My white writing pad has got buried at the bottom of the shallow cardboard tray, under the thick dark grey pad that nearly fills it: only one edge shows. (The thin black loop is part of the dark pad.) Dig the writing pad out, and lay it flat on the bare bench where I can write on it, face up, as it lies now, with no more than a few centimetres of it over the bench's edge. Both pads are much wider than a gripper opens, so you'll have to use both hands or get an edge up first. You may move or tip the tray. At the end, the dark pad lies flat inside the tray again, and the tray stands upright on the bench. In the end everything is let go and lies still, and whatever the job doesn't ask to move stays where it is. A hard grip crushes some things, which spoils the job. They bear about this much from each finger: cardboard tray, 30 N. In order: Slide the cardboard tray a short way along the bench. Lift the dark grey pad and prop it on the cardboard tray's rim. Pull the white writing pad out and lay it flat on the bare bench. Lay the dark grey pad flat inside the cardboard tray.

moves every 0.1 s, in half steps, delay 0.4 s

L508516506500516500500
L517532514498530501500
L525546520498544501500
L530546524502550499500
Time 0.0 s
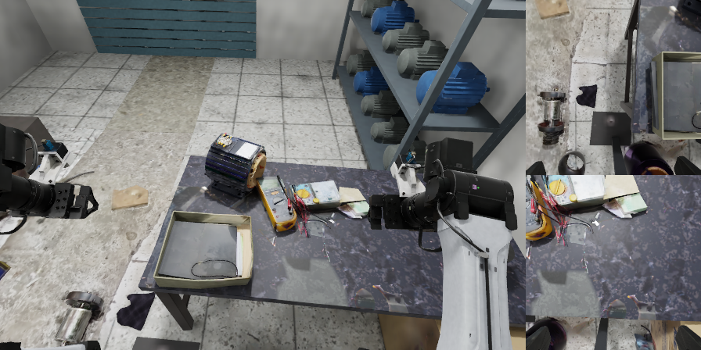C547 R572624338504589546600499495095 L397625344502589545600499498095

L533546528504554499500
L533546528504556499500
L534544530504558499500
L536544529504560499500
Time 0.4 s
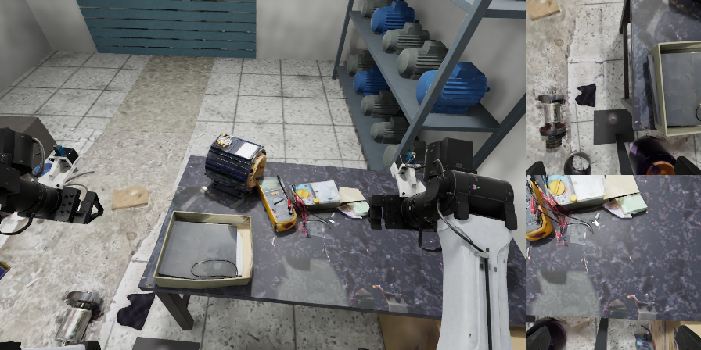C547 R572624338504589546600499495095 L399631346507591542599500483095

L537544526504560499500
L538546524504560499500
L540546523503560497500
L540546523503560497500
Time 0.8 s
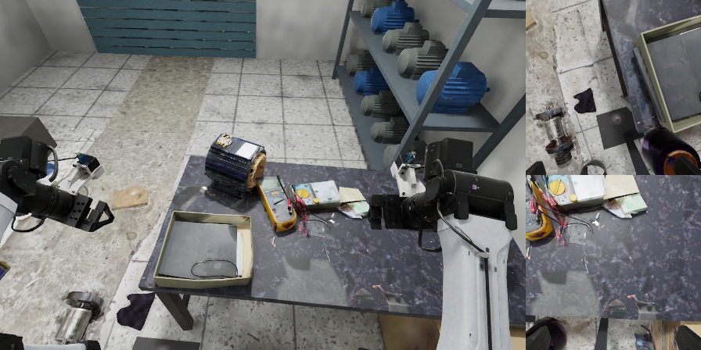C547 R572624338504589546600499495095 L403639349517591538591500460095

L540548521501558496500
L541548519501558496500
L541548517501558496500
L540548515501558496500
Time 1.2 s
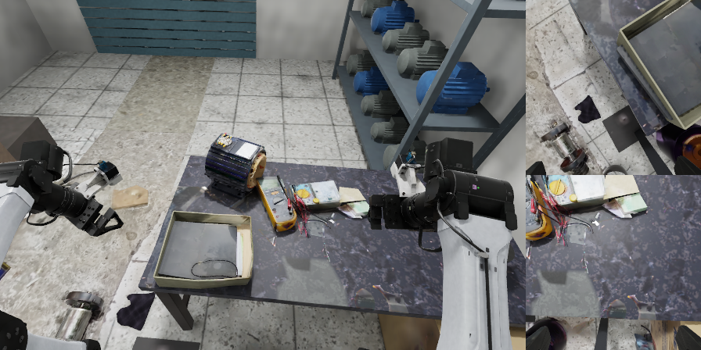C547 R572624338504589546600499495095 L406647353526591532578500437095

L539548513500558494500
L539548513500558494500
L539546513500558494500
L540542515500558494500
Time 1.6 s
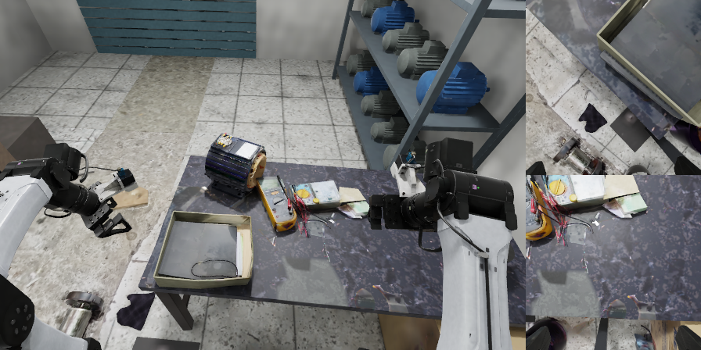C547 R572624338504589546600499495095 L410655357532592524559500419095

L533520511502544493500
L530514510502540493500
L529512506502536493500
L529516508500536492500
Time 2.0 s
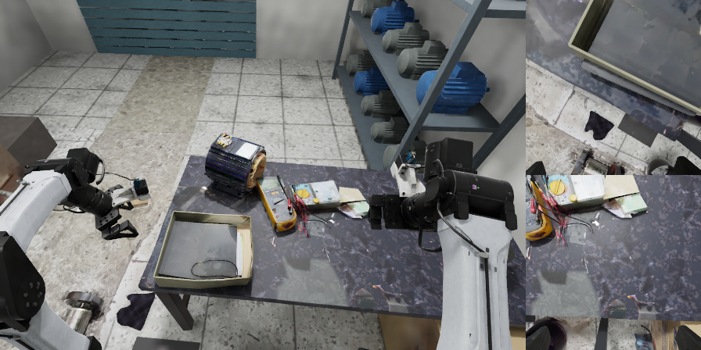C547 R572624338504589546600499495095 L415666360537592511533499405095

L525512501498528492500
L523508499498524492500
L522504496498520492500
L524504497496520493500
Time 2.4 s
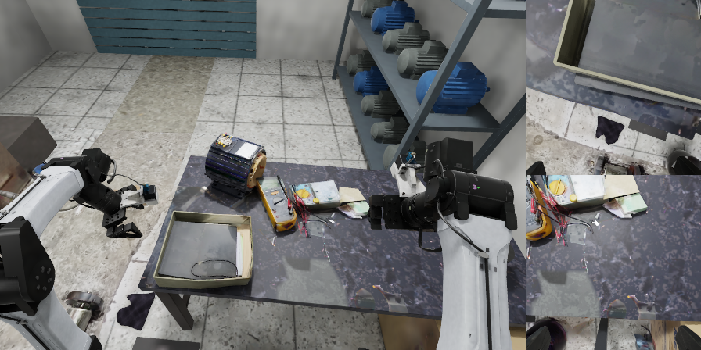C547 R572624338504589546600499495095 L417669362538592508518501402095

L524508497493520492500
L522508498493520492500
L521510494493520492500
L519504488491516492500
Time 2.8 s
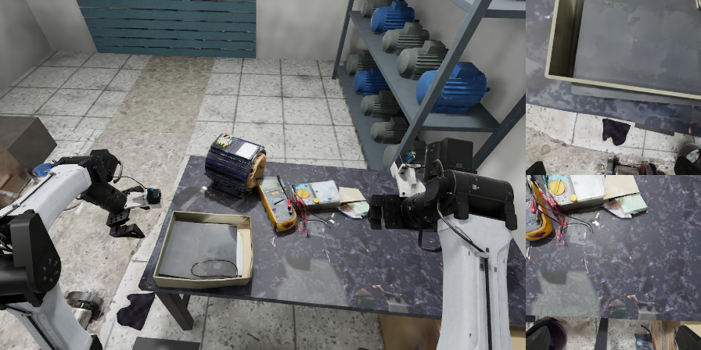C547 R572624338504589546600499495095 L418672363538592505509501400095

L519498486491512492500
L517494487491508492500
L514492485491504492500
L514494485491504492500
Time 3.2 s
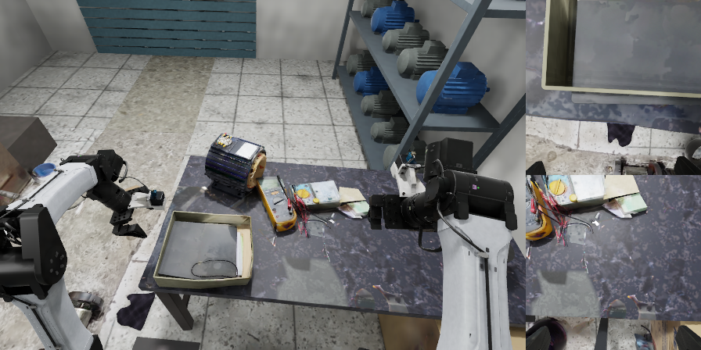C547 R572624338504589546600499495095 L419674365538592502501502400095

L514494485491504492500
L512496486492502494500
L511496488494502495500
L506498492
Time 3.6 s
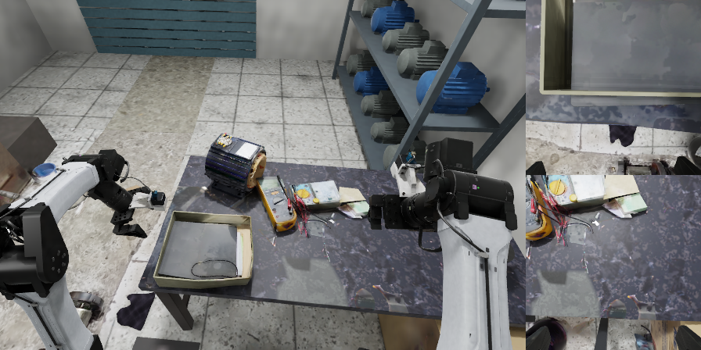C547 R572624338504589546600499495095 L419674365539592501499502400095

L503498497
hold
hold
hold
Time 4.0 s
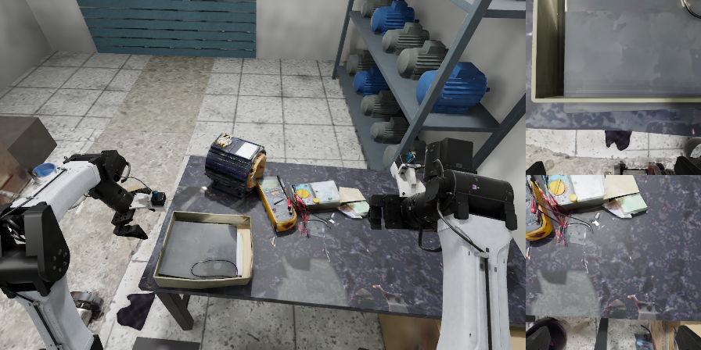C547 R572624338504589546600499495095 L421674363541591497497498400095

hold
R473514502495500504500 L505530503
R446528501492502507500 L511558503
R450526500492502507500 L511558501
R448528501490506509500 L511570501
R446526501492510509500 L511574507
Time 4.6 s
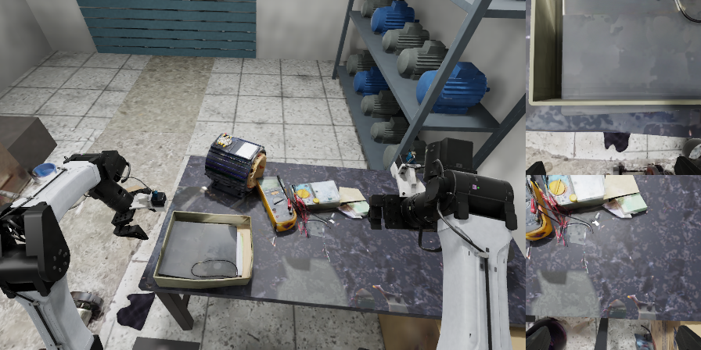C547 R571624338503589546600499495095 L421673363541591497497498400095

R455524503493508506500 L508560506
R449530503492510507500 L516558506
R447530505492512507500 L521550508504496501500
R456526507492510507500 L516540506
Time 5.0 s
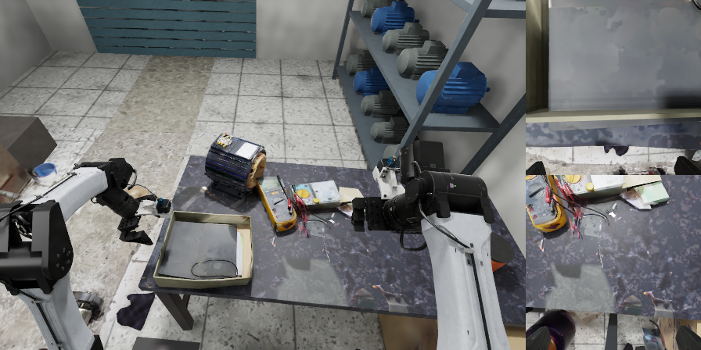C547 R561629338498592540600504497095 L423683363541591496495498400095

R452530508490510507500 L523532501
R446532508490512507500 L530522502502498499500
R452528506492508507500 L525516499
R447530505492508507500 L532514495500500500500
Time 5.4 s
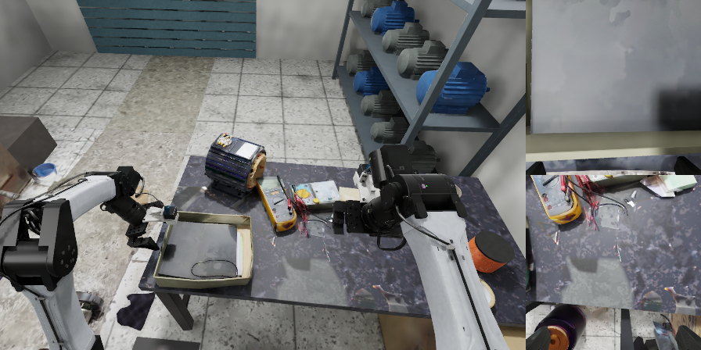C547 R551634337494594535600508497095 L426690363541591496495498400095

R442532507490510509500 L537514491498502499500
R452528506492508507500 L534514490
R443532506490508507500 L542512487498504499500
R439534506490508509500 L544512487498504499500
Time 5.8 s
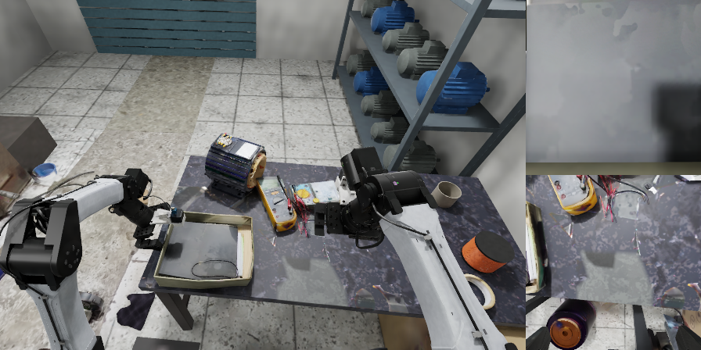C547 R543638338491595530599511494095 L430692363541591497494500400095

R447528503492506509500 L536512487
R443532505490506509500 L542512485496504499500
R435534507489508512500 L545510484496504499500
R445528504490506509500 L538510487
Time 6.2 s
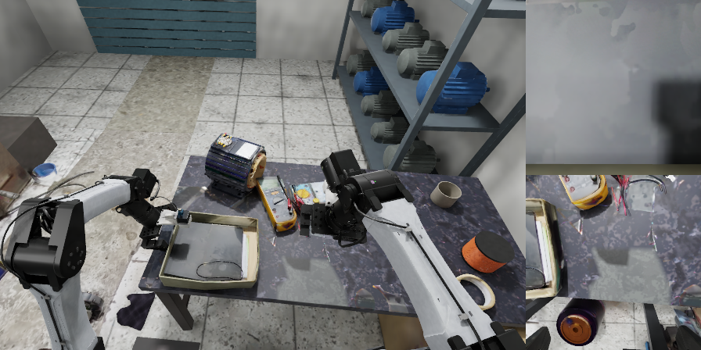C547 R534642338489596525599513492095 L435692363540591496490500400095

R438532502489506512500 L543508489498504499500
R434534501487508512500 L545508491498504499500
R444528500490506509500 L538508493
R438534502488504510500 L543506496
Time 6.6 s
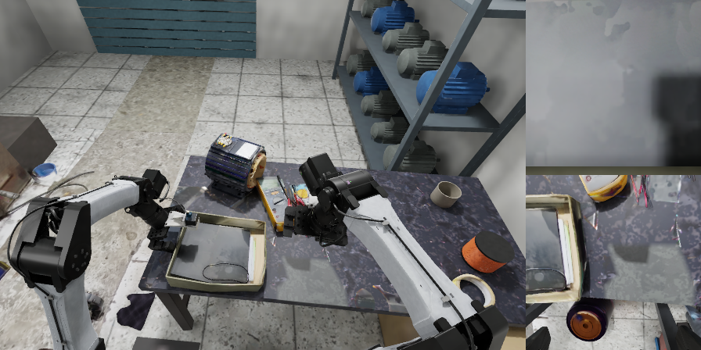C547 R524648339485597520598517490095 L442692361540592494486499401095

R434536501487506512500 L545502497
R444528502488504510500 L535502500
R442530501488504510500 L538502501
R446524501490504509500 L536502502
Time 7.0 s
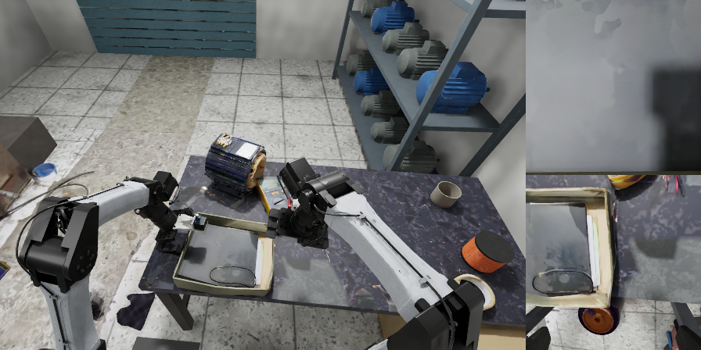C547 R516652339481597515597521488095 L447693359539592491483498401095

R444522500492504509500 L536502502
R454516501492504509500 L532504503
R471506502496504507500 L530508503
R484498503 L530512503
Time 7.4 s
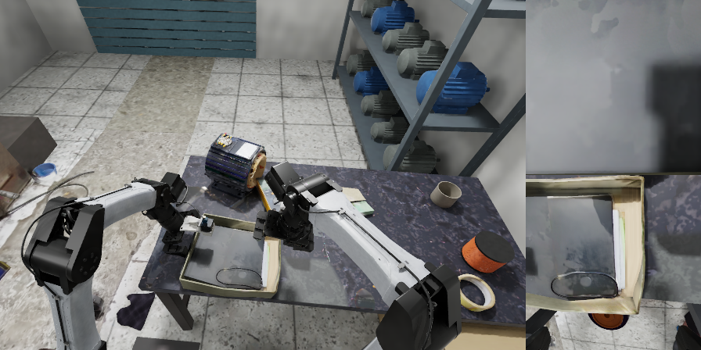C547 R509657339478597511596523486095 L452694358539592491483497402095

R490496501 L526512505
R492496500 L518514503
R494498500 L508518500499496498500
R494498500 L503520497498496501500
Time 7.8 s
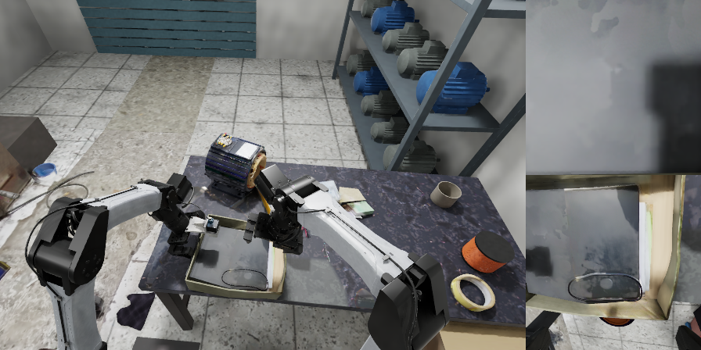C547 R504660339476597508595525484095 L455694358539592491483497402095

R494498500 L500526494
R496498501 L500528492497498503500
L499526490
L498520492
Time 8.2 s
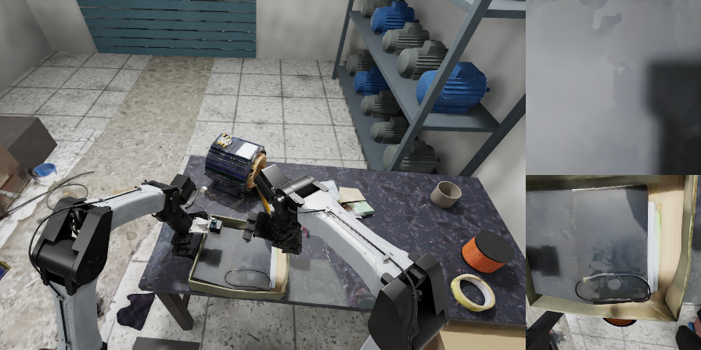C547 R504659339475596508595526483095 L457695358539592491483497401095

L498520492
L498520492
L498520492
L498520492
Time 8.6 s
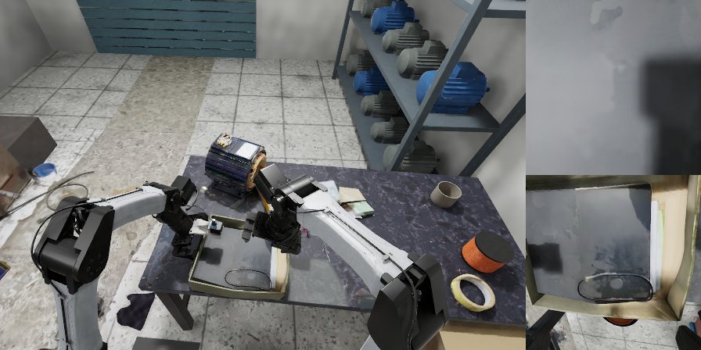C547 R503659339475596508595526483095 L457696357539592490483497401095

L498520492
L498520492
L498520492
R500516521501500498500 L498520492
R500534542503500497500 L498520492
R501548558505502496500 L498520492
R503554566508500498500 L498520492
R505550572512500498500 L498520492
R505550572512500498500 L498520492
R504548570511500497500 L498520492
R506544563511500497500 L498520492
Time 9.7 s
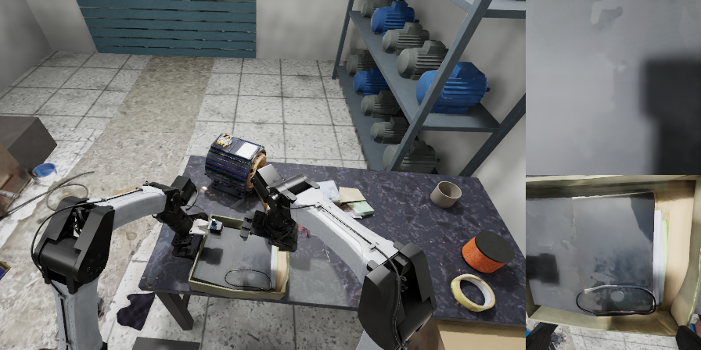C547 R502666345476597507595525482095 L457696357539592490483497401095

R506534557511498497500 L498520492
R506516542511498497500 L498520492
R507512538511498497500 L498520492
R508512533510500497500 L498520492
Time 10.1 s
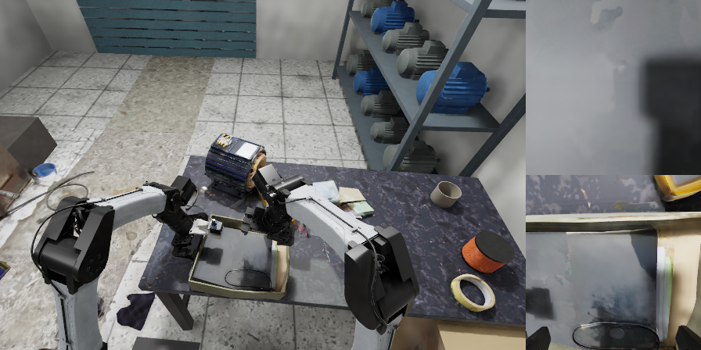C547 R502674354476597509595525482095 L457696357539592490483497401095

R509516531507500496500 L498520492
R511516530507500496500 L498520492
R511514528507500496500 L498520492
R510512526507500496500 L498520492
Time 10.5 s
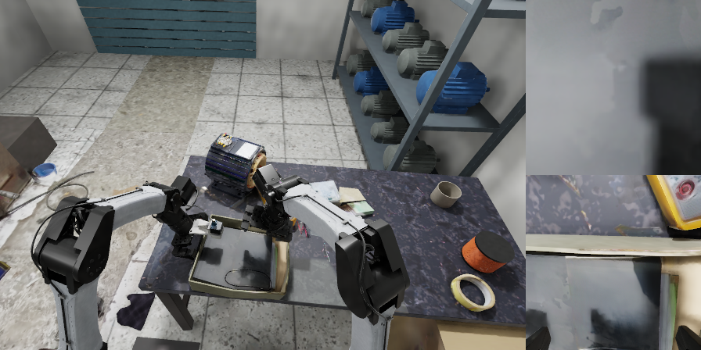C547 R501677358476596512595526483095 L457696357539592490483497401095

R510512526505500496500 L498520492
R509512524505500496500 L498520492
R512508519505500496500 L498520492
R510504514505500496500 L498520492
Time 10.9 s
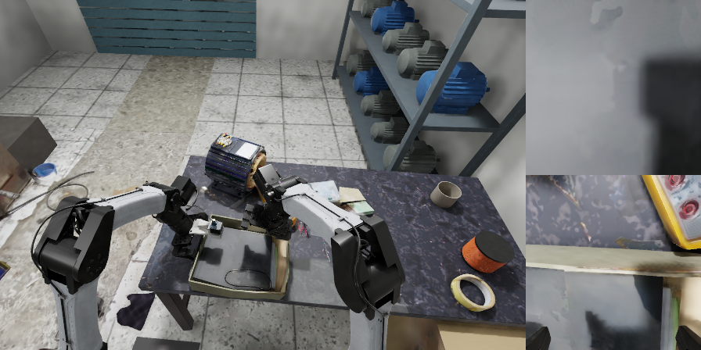C547 R501679361476596513595526483095 L457696357539592490483497401095

R512502511505500494500 L498520492
R511502509503500495500 L498520492
R511502509 L498520492
R511504507 L498520492
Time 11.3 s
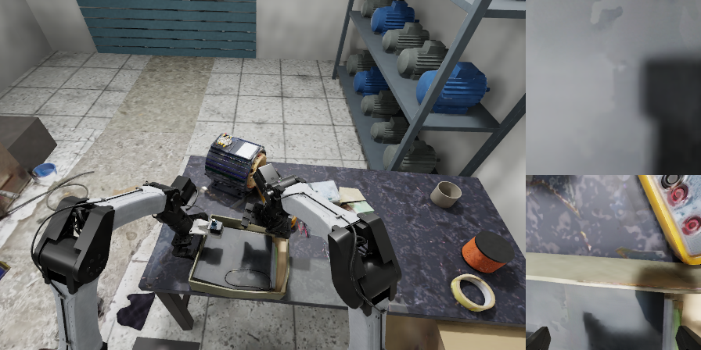C547 R501681363476596514595526483095 L457696357539592490483497401095

R509504503 L498520492
R504504501 L498520492
L498520492
L498520492
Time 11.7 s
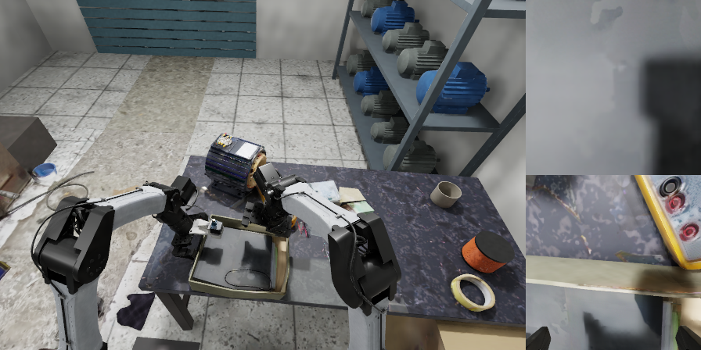C547 R502681364477596515595525484095 L457696357539592490483497401095

L498520492
L498520492
L498520492
R500514500 L498520492
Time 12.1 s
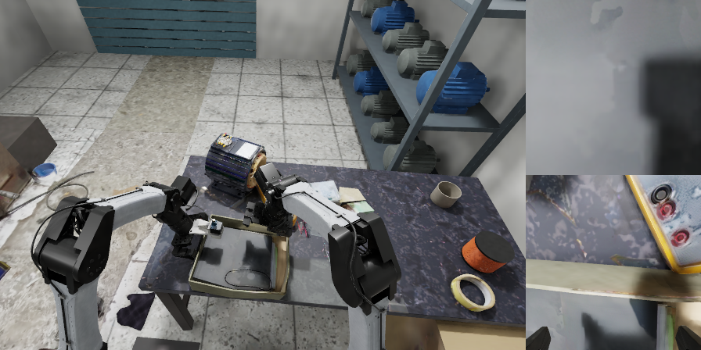C547 R502681364478596515596525484095 L457696357539592490483497401095

R502528499 L498520492
R502542501 L498520492
R504550499 L498520492
R504540501 L498520492
R502532501 L498520492
R502526501 L498520492
R502522499 L498520492
R503524497 L498520492
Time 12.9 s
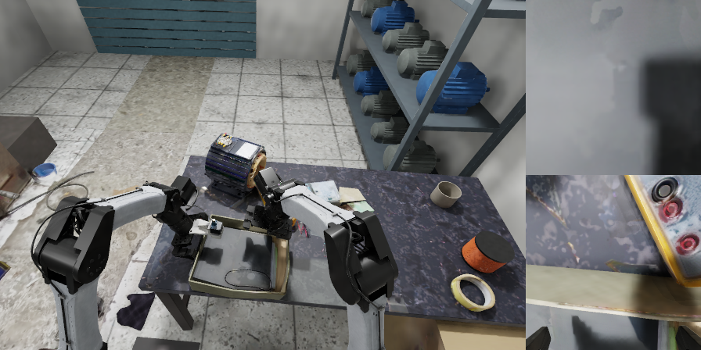C547 R503687364478597515596524484095 L457696357539592490483497401095

R503524497 L498520492
R503524495 L498520492
R503526495 L497520490
R503526497 L495518491495498506500
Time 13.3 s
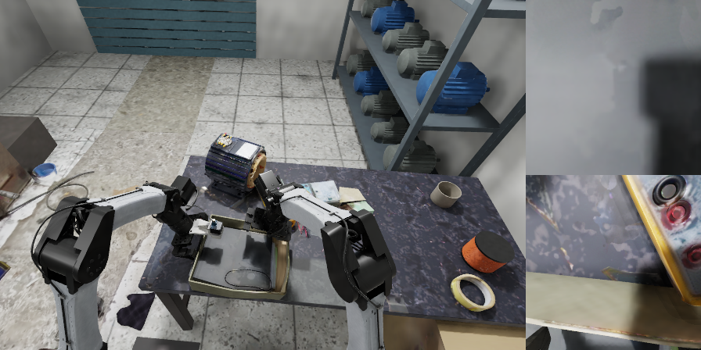C547 R502689365478596516596525484095 L457696358539592491483497401095

R501524498 L495518489495498506500
R501518498 L495518489495498506500
R501514498 L495518489495498506500
R501514498 L495518489495498506500
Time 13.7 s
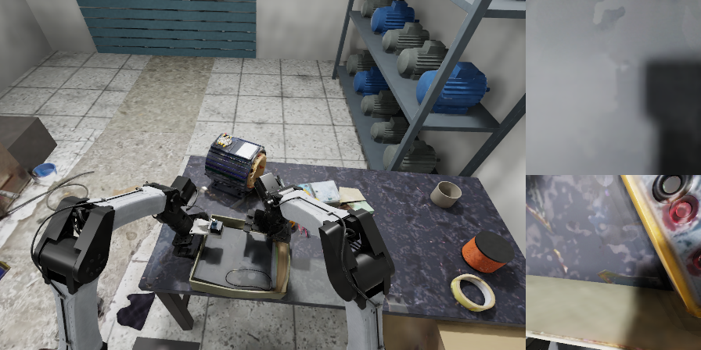C547 R503692365478596515596524484095 L457696358540591491483498401095

R501514498 L495518489495498506500
R501514498 L495518489495498506500
R501514498 L495518489495498506500
R501514498 L495518489495498506500
R501514498 L495518489495498506500
R498506499502500506500 L495518489495498506500
R492498500502500508500 L495518489495498506500
R484494503503500511500 L495518489495498506500
R478492504504498513500 L495518489495498506500
R473488508505498515500 L495518489495498506500
R473488508505498515500 L495518489495498506500
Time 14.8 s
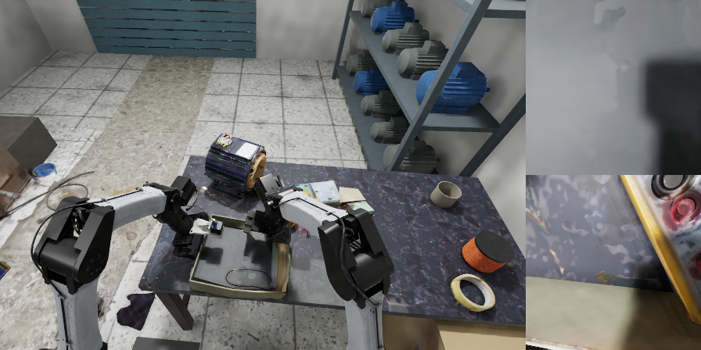C547 R503692365478596516596525484095 L457696358540591491483498401095

R469486509506498519500 L495518489495498506500
R463484509508496521500 L495518489495498506500
R457482511509496522500 L495518489495498506500
R454478514509496524500 L495518489495498506500
R458480515509496522500 L495518489495498506500
R460480514508496521500 L495518489495498506500
R473484506506496515500 L492518488495498506500
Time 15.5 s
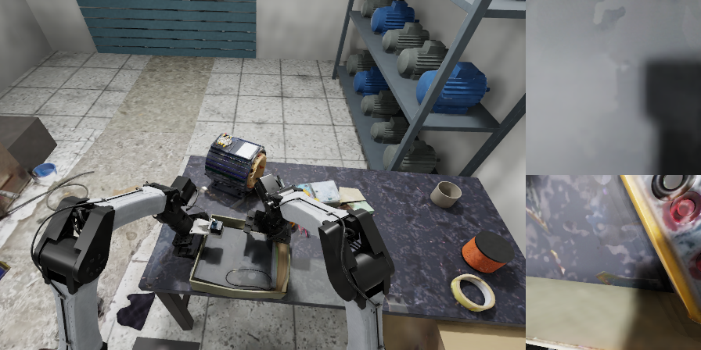C547 R502692365477596516595525484095 L457696358540591491483498401095

R475486506504496513500 L492518488495498506500
R474486504504496513500 L492518488495498506500
R475484506504496513500 L492518488495498506500
R475486506504496513500 L492518488495498506500
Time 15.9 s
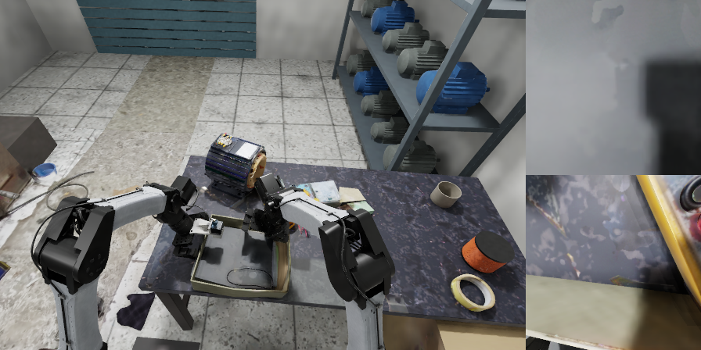C547 R500691366473595518594530485095 L457696358540591492484498401095

R476486505503496511500 L494518487495498506500
R476486505503496511500 L492518488495498506500
R461472510508494527500 L492518488495498506500
R444460517510490541500 L492518488495498506500
R446450514512490553500 L492518488495498506500
R448442514513488559500 L492518488495500506500
R450436509514488562500 L494518487495500506500
R454430506514488562500 L494518487495500506500
R456424505512488567500 L494518485493500504500
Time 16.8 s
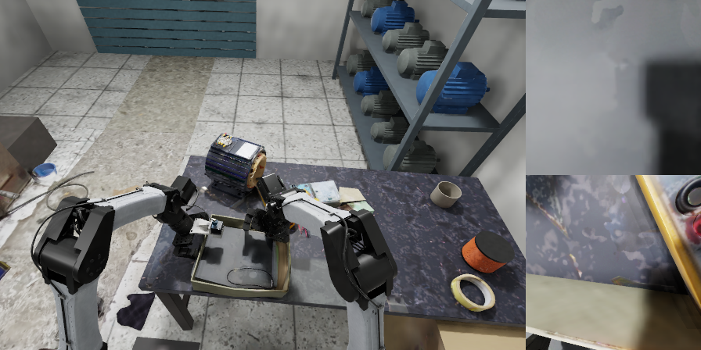C547 R500690367467593519592536484095 L457696358540591492484498401095

R457422504509490571500 L495518483493500504500
R459420502507492571500 L495518483493500504500
R460420499506492569500 L497518482491498505500
R460422497503492566500 L497518482490498503500
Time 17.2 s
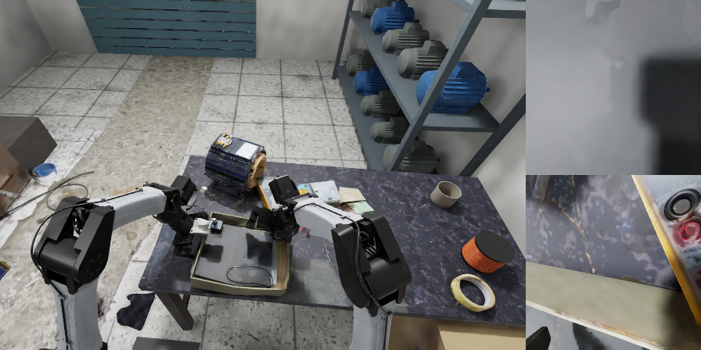C547 R501687367452584523585552488095 L457696359539592493484499401095

R459424496502492562500 L497518482490498503500
R458424494503492553500 L498518480490498503500
R468426491503494545500 L498516480490500503500
R487436485503500532488 L498518480490500503500
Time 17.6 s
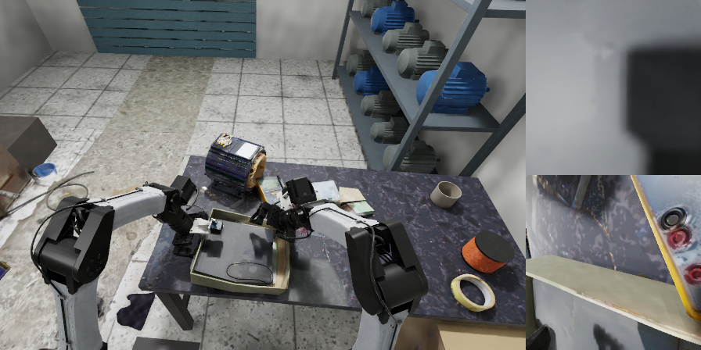C547 R502681368434570527570570489095 L457696359539592493484500401095

R490436474504504526488 L498518480490500503500
R489444457505504517482 L498518480490500503500
R493458450503506511488 L498518480490500503500
R495476443502506506482 L498516480490500503500
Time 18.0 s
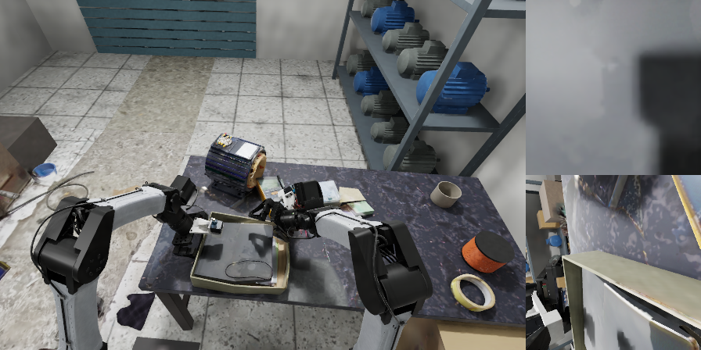C547 R500677368421555527555583489090 L457696359539592493484499401095

R500490444499506502488 L498516480490500503500
R500492446500506500482 L498518480490500503500
R502492451500508500488 L498518480490500503500
R502492466500508500494 L496516480490500503500
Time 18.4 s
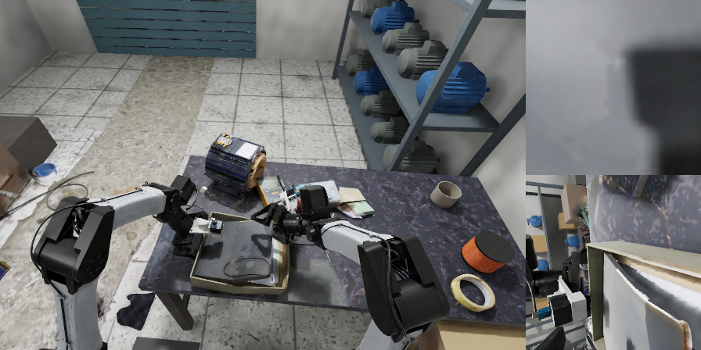C547 R499671360417547530547588492067 L457696359539592493484500401095

R505494474500506500483 L496516480491500505500
R504496480502506499483 L496516480491500505500
R504496478502504499491 L494516481493500504500
R505498482502504501478 L494516481491500505500
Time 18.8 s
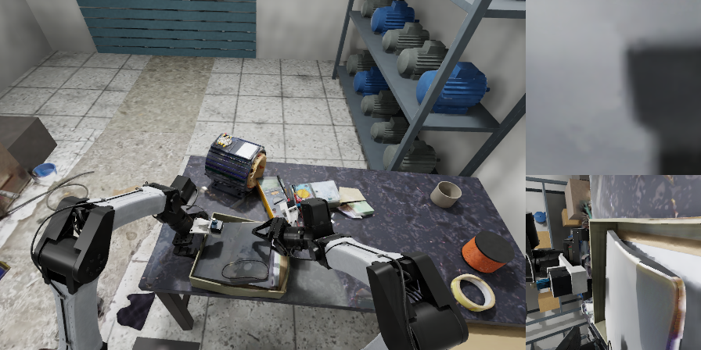C547 R498671351416546529545589492046 L457696359539592493484500401095

R507500489501504502478 L494516481491500505500
R508502493500504500488 L494516481491500505500
R510504493498504501487 L494516481491500505500
R512508492496504499487 L494516481491500505500
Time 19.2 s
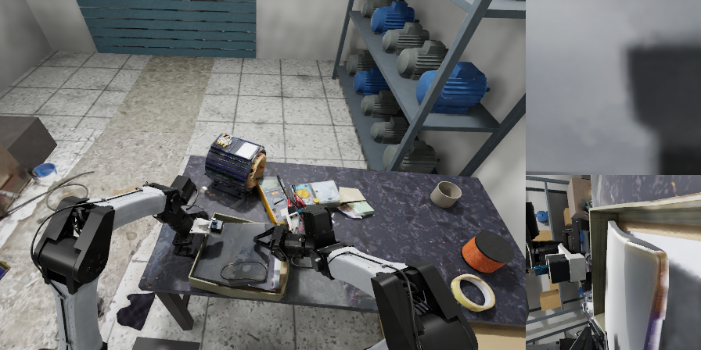C547 R498672348416545530545589493024 L457696359539592493484500401095

R512508492495504497487 L494516481491500505500
R510506493495504497490 L494516481491500505500
R508506493495502497490 L494516481491500505500
R508506493495502497490 L494516481491500505500
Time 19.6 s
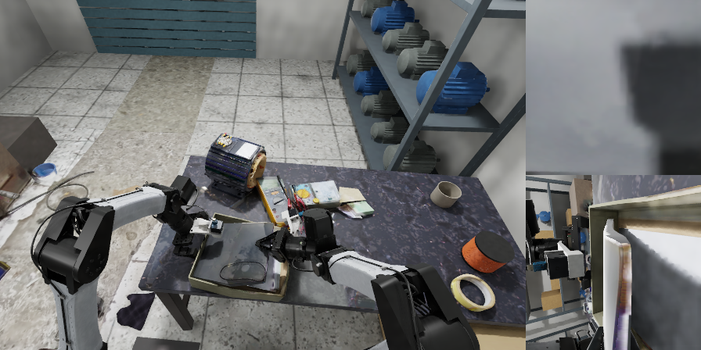C547 R499673347415543531543590493014 L457696359540592493484500401095

R508506493495502497490 L494516481491500505500
R508506493495502497490 L494516481491500505500
R508506493495502497490 L494516481491500505500
R507506494495502497490 L494516481491500505500
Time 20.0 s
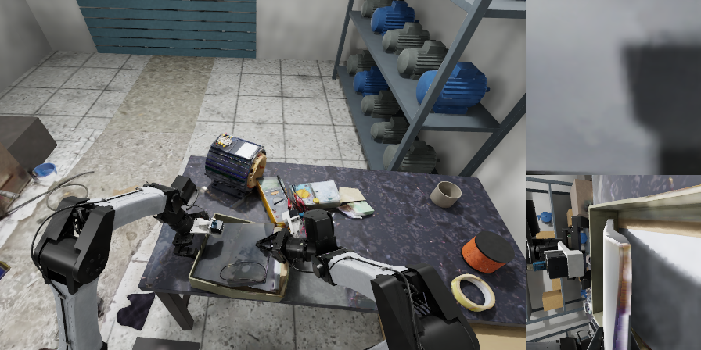C547 R499673347415543531543590493014 L457696359540592493484500401095

R505506496 L492516481491500505500
R503506497 L492516481491500505500
R504506499 L492516481491500505500
R504506499 L492516481491500505500
R502506499 L492516481491500505500
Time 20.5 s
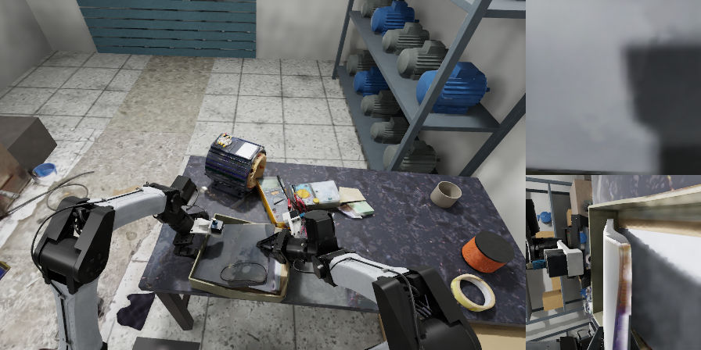C547 R499673346415543531543590492014 L457696359540592493484500401095

R502504499 L492516481491500505500
R502506499 L492516481491500505500
R502504499 L492516481491500505500
R502506499 L492516481491500505500
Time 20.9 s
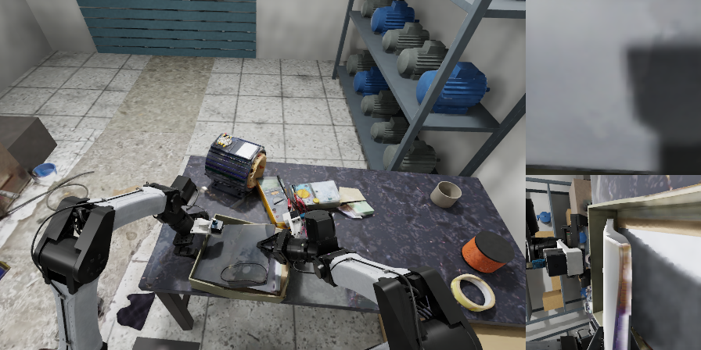C547 R500673346415544530543590491014 L457696359540592493484500401095

R502504499 L492516481491500505500
R502504499 L492516481491500505500
R502504499 L492516481491500505500
R501504502 L492516481491500505500
R501504502 L492516481491500505500
R501504502 L492516481491500505500
R501504502 L492516481491500505500
R501504502 L492516481491500505500
R501504502 L492516481491500505500
R501504502 L483490493493502504500
L475462501494504502500
L471448507494506502500
R501500502 L465422517498506501500
R501496504 L463402536507506496500
R501494504 L466398541510506493500
R504480507 L450408536508498493500
R507468510502498499490 L435416528504490493500
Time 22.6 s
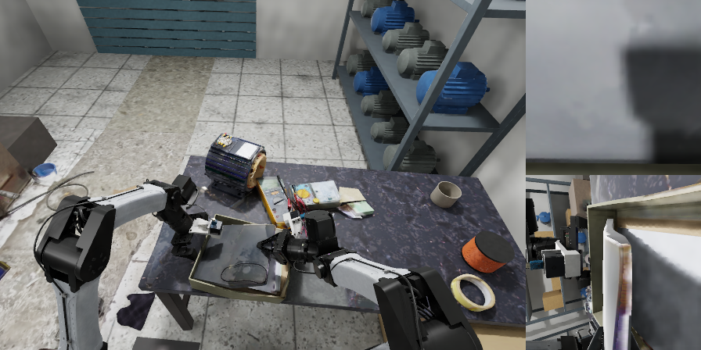C547 R500673346415544530543590491014 L455694357537592486482493402095

R508460514 L430426523502486493500
R508440514506496500490 L422426525502480493492
R507420517509496503490 L420428524504476493492
R505404517510496505490 L415428523504474493495
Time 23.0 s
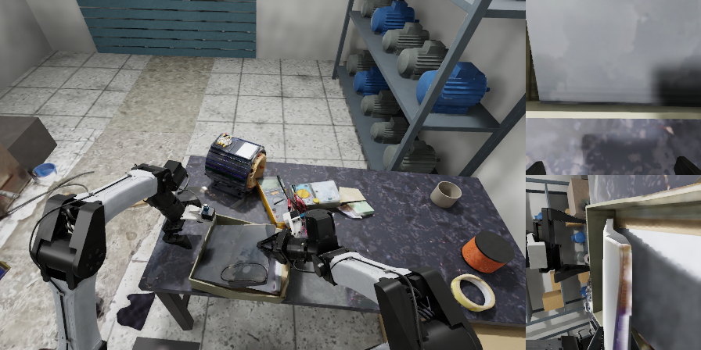C547 R500672346416546529544589488014 L449684362539591487483493402095

R499386517515496508490 L409428525504470493495
R492368515520494511490 L410424527507470494495
R489358514522494512490 L412424526505470494500
R477366515522494512490 L413428522503470495495
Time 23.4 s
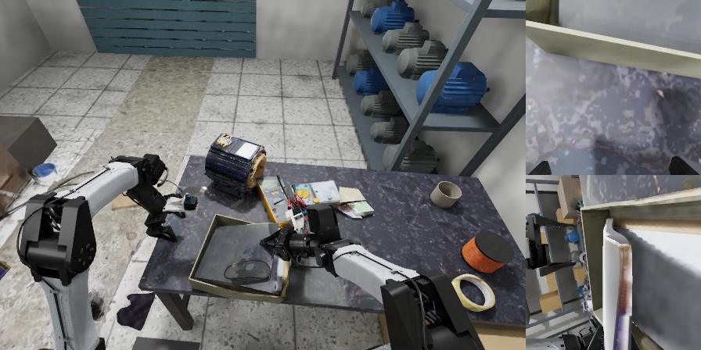C547 R503670347418551527548586483014 L436680364542590487496487401087

R466378519520494513490 L412430520500468494495
R458390519519494513490 L411438516498468494500
R434414522517494514490 L427448507496466495494
R414436528517494516490 L446452501496466495494
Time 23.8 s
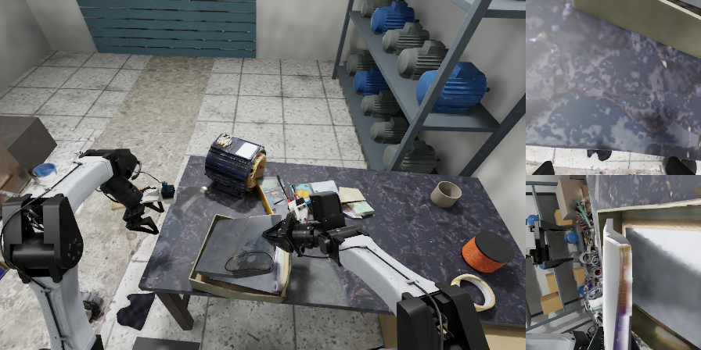C547 R503658348419552527549586483014 L422674368545589492511486402081

R404454535517496516490 L462454499498466494500
R406472543519498515490 L475454501498464494493
R409472550524502518490 L478456504501460496493
R421468551525502520490 L484456503501464498500
